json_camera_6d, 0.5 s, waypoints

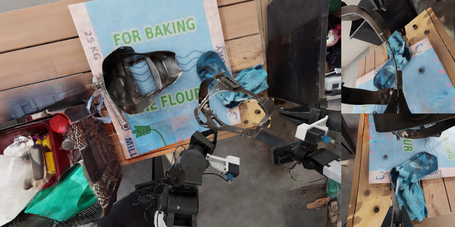R 353 -1 499, -76 -18 62, -13 -90 -42, 12. L 137 58 502, 64 -56 52, -4 65 76, 3. Camera 623, 10 18 -98
{"right": {"position": [0.353, -0.001, 0.499], "rotation": [-0.637, 0.402, -0.658, -0.129, -0.897, -0.423], "gripper": 0.012}, "left": {"position": [0.137, 0.058, 0.502], "rotation": [0.764, 0.508, -0.398, -0.038, 0.651, 0.758], "gripper": 0.003}}

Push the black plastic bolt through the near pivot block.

{"right": {"position": [0.351, -0.006, 0.427], "rotation": [-0.064, 0.180, -0.982, 0.078, -0.980, -0.185], "gripper": 0.000}, "left": {"position": [0.201, 0.004, 0.462], "rotation": [0.427, 0.900, 0.086, -0.150, -0.023, 0.988], "gripper": 0.000}}
